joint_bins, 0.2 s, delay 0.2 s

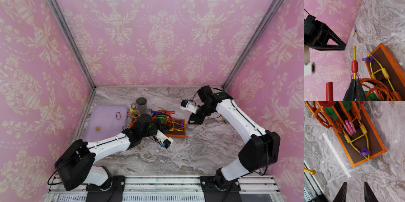R joints 17 91 82 -71 -19 -40, 289 -165 188, 7 36 -93, 84 -53 -15, 27. L joints -45 80 41 16 22 86, 242 -34 192, 33 -87 -37, -34 25 -91, 3. Camera -120 58 882, 63 0 -78, 0 -100 0

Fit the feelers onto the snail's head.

109 145 140 130 136 133 76 152 100 125 93 127 103 0
